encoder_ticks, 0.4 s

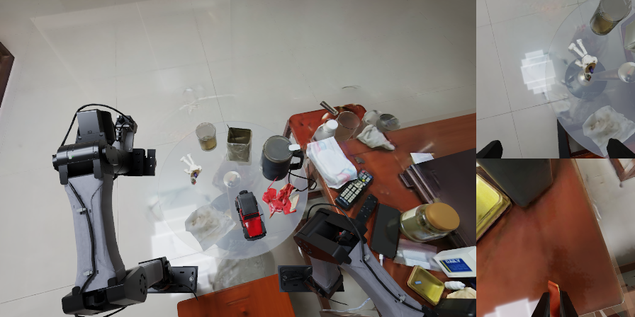R joints -137 62 44 -47 -23 -39, -129 -458 120, 0 -55 -83, -100 4 -3, 10. L joints 12 78 99 -85 7 11, 276 283 299, 44 -1 -90, 0 -100 1, 92. Camera -41 16 898, 48 -2 -87, -1 -100 2
489,2755,2551,1509,1783,1601,10,2189,2930,3176,1080,2126,2169,92

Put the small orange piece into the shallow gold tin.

490,2743,2564,1501,1783,1602,7,2189,2930,3176,1080,2126,2169,92
